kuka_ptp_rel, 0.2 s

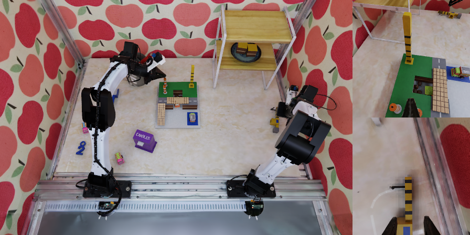R joints -34 98 60 -24 -10 -17, 347 -501 74, 47 -12 -88, -25 -97 0, 33. L joints -11 129 113 -43 54 53, 492 71 174, 14 -85 -50, -99 -16 0, 0. Camera -177 -2 968, 48 1 -87, 0 -100 -1

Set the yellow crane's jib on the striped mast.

R: PTP_REL {A1 -0.04, A2 2.49, A3 -0.80, A4 3.20, A5 0.00, A6 -0.03}
R: GRIP(34.0)
